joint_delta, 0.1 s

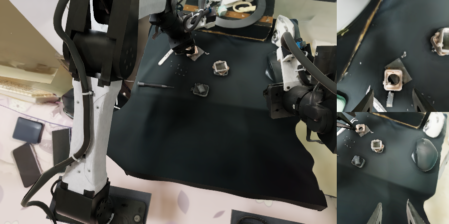R joints 4 81 34 -9 -10 -10, 321 -147 166, 54 21 -82, 32 -95 -4, 33. L joints -7 148 109 -39 21 58, 513 82 49, 16 -37 -91, -92 -39 0, 53. Camera 60 6 681, 32 15 -94, 18 -98 -9

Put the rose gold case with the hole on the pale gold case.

R500500500500500500501 L491507513502504507501
